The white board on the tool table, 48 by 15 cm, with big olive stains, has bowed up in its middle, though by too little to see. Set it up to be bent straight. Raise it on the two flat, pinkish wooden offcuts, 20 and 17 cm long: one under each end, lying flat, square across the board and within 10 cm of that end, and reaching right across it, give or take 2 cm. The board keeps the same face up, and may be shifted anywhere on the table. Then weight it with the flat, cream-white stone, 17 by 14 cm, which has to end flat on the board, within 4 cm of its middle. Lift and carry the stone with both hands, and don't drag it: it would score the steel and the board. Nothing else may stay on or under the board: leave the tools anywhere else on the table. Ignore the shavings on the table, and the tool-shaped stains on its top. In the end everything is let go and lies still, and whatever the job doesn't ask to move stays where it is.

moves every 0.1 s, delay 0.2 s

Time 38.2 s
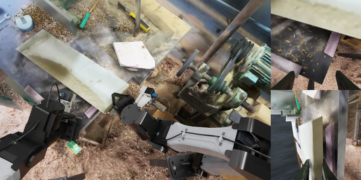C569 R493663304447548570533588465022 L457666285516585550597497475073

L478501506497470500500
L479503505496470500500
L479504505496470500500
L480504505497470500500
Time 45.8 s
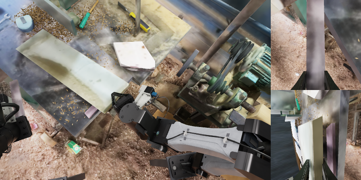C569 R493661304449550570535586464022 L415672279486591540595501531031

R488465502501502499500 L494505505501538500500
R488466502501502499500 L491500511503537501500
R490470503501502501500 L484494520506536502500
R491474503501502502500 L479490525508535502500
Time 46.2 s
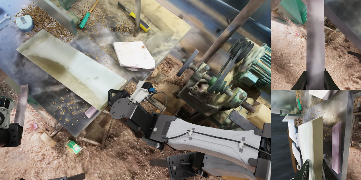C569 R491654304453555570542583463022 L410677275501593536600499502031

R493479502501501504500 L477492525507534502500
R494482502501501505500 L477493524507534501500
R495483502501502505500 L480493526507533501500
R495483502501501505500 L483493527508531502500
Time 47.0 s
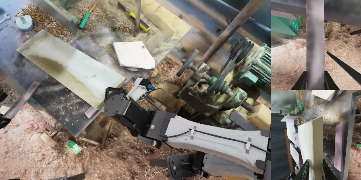C569 R489650304456557569545581462022 L397679286521592532586498449031

R496488502501501505500 L510494543505507499500
R496489502501501504500 L509494539505505499500
R497490502501501504500 L509494541504504499500
R497492501501501503500 L509494544504503499500
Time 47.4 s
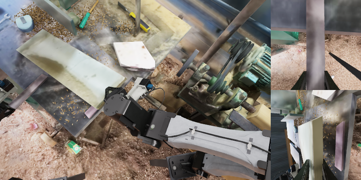C569 R489650304456557569544581462022 L399680297524592530580499440031

R499495501 L507494540504503499500
R499497501 L506494540503501499500
R499497501 L504495544503500499500
R499498501 L504496550
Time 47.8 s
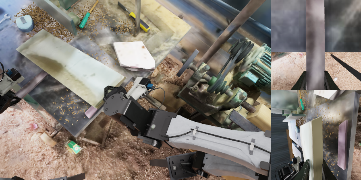C569 R489648304455556569542582462021 L402681307526592530577499437031

R500498501 L504496549
L503497548
L503498545
L503498533
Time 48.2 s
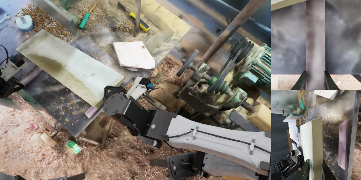C569 R488648304454556569542582462021 L402681321526591532577501436031

L504498528
L505498527
L505498526
R502504500500500498500 L506498523
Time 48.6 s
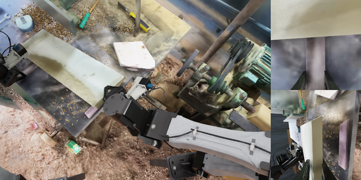C569 R488647304454555570542583462020 L402681331526591532577501437031

R504508498499500497500 L506497520
R505510498498500496500 L506497518
R505510498498500496500 L505497514
R504510498498500496500 L505497513
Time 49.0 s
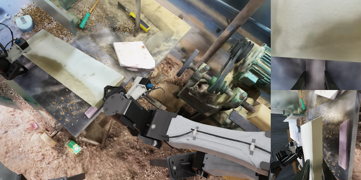C569 R488647304454555570541583462020 L403681337525591533577501437031

R504510498498500496500 L505496514
R504510498498500496500 L506496515
R504510498499500496500 L507496516
R504510498499499496500 L506496514
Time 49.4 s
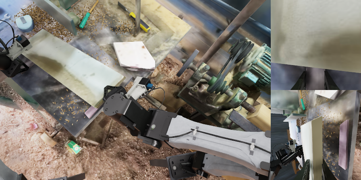C569 R488647304454555570541583462020 L403681340525591532578501437031

R504510498498499496500 L505496511
R504510498498500497500 L504496508
R503509498499500497500 L504496507
R503508499 L504496507
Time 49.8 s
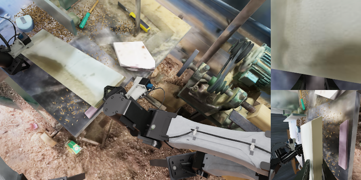C569 R488647304454555570542582462020 L404681342525591532577501437031

R503508499 L504496507
R503508499 L504496506
R503507499 L502497504
R503507499 L501498502
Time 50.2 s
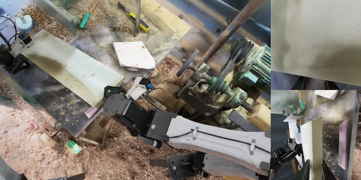C569 R488647304454555570542582462020 L404680342526591532578501437031

R502507499
R502506499
R502506499
R502506499
R502506499
R501505499
R501504499
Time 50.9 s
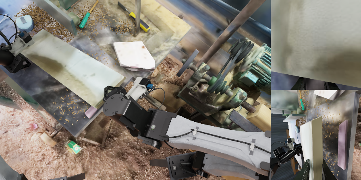C569 R489648304455556570542582462021 L404680343525591533578501437031

R500502500
R500502500
hold
hold
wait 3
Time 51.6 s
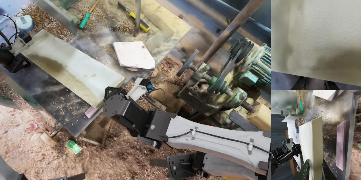C569 R489649304456557570543581461021 L405680343525591533578501437031

L500500500500500499523
L500500500500500499523
L500500501500500499513
hold
hold
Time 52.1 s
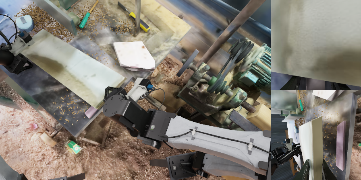C569 R489649304456557570543581461021 L405680343526591533577500437052

hold
R500505498501500501500 L493493492
R501510496502500503500 L487487485
R503521494503501504500 L485474482
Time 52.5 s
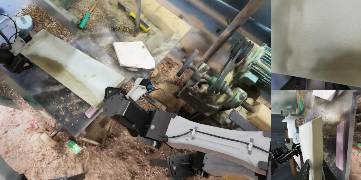C569 R489649304456557570543581461021 L405680343527591532577500437053

R503528492504502505500 L482460481
R502521493503501504500 L485459488505501503500
R503523493504502505500 L499453501509504499539
R503527492505502507500 L511452507509506493539
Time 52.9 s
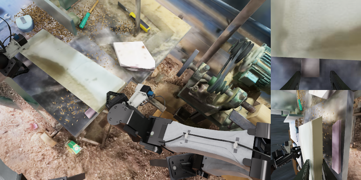C569 R490657302454552572539585464021 L402677337529592527578494438053

R502529492506502507500 L523454513509508491518
R502527494505502507500 L529455518511508491500
R501520495504501505500 L528465516509507493500
R501517497504501505500 L536469515507508493500
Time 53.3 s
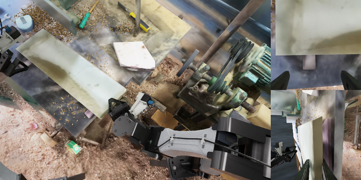C569 R491667300451544575533589469022 L405667338536588530576491435091

R501517498504501505500 L539471516507508493500
R501514499504501504500 L535476515506506494500
R500511499503501502500 L536480514505506494500
R500508500503500502500 L537483514503506493500
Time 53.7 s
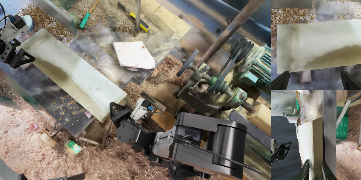C569 R491675299449538577526592472022 L415658344544583533569491429091

R500507500503500501500 L534486513503505494500
R500506500503500501500 L537489514503505493500
R500505500 L539490514502506493500
R500505500 L535490513502505494500
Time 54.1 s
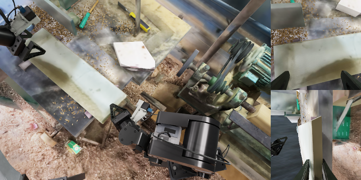C569 R492678298448534578525594476022 L426652348551579533564491424091

R500504500 L537492512503506494500
R501504500 L539492512503507493500
R500503500 L535494512503506494500
R500504500500501501525 L539495512503507494500
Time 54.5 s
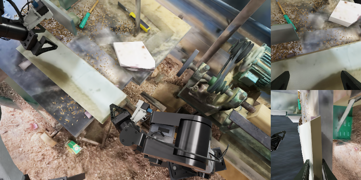C569 R491678298447532579523595477021 L437650353557575532558490419091

R500503500499501501525 L541496512504508494500
R500500501500501501514 L536496512504507494500
R506494495501501503500 L539499512505508494500
R515494487 L540501513506509493500
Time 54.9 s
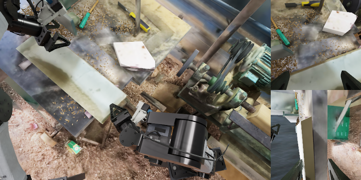C569 R492681298448534578525594476045 L449649357564571529551490415091

R518495486 L536501511505508494500
R519491490503499496500 L539505509505510493500
R519487495505497490500 L540506510506511493500
R516483497506496490500 L536506508506510494500
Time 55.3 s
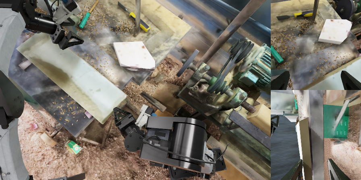C569 R496681294447534577525594476046 L461650360570566527542491410091

R510473502508493489500 L537511506507512494500
R501461507509491491500 L538513505509514493500
R497458508510491494500 L534512504509513494500
R496460511511490494500 L534518500510515494500
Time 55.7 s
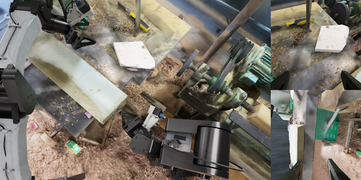C569 R505681292451544576544587478046 L472654363577560522533493406091

R501467513510488489500 L534521498512516493500
R501469513510489491500 L529518497511515494500
R499466515512486491540 L525520494509514494500
R502471517512484487540 L522520493510514494500
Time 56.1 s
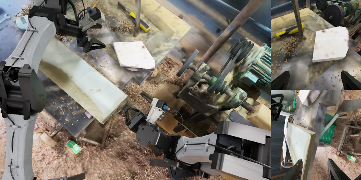C569 R508674295451546574556582486046 L482661364583554516519500402091

R504469522514482486525 L515512495509511496500
R502465525516480487507 L509504497507507497500
R501463528517477487500 L505498499505504498500
R500461530518476487500 L504496499504503498500
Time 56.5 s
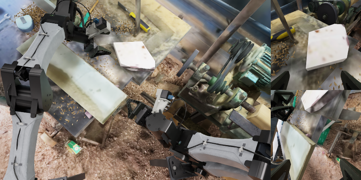C569 R515671301453552571571571496090 L488667362586549510509505400091

R498459533519474488500 L504496500503502499500
R499459535520473487500 L503497500503502499500
R500461537521471488500 L503497500503502499500
R501463538522470488500 L503499500
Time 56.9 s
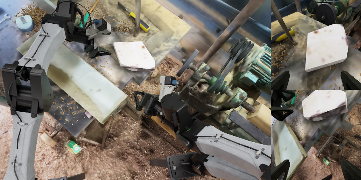C569 R522669310452556567581557511092 L488667362587548509507506400091

R501470537521470487500 L502499500
R501473537522470487500
R501475539522470488500
R503477539523470488500 L500502500
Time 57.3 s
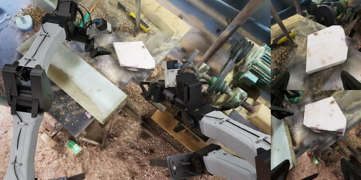C569 R527666321446558561584543533092 L489666362588547509505509401091

R502481539523469489500
R501483537523470490500
R498481529521476493500
R497482525521479495500
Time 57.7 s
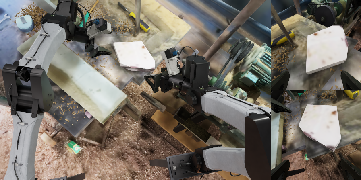C569 R531668331439560552577530556092 L489666362588547509505509401091

R498483524519481496500
R500486525517484496500
R500485524516485496500
R498482521515489498500
